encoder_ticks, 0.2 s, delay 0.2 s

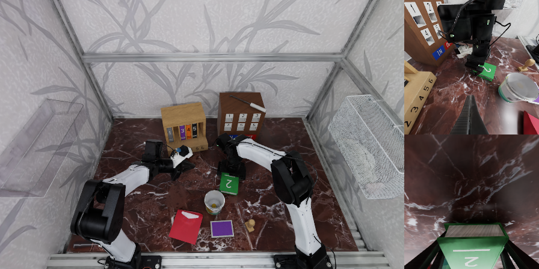R joints 33 128 98 -61 -3 43, 350 -73 16, -4 4 -100, -19 -98 -3, 80. L joints -11 94 50 -2 55 39, 341 98 132, 23 -88 -41, -97 -26 2, 0. Camera -119 59 889, 64 0 -77, -1 -100 0
2418,3500,3161,1349,2012,2533,80,1925,3118,2615,2030,2671,2489,0

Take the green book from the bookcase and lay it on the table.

2418,3499,3152,1357,2033,2528,39,1944,3227,2787,1720,2730,2766,0
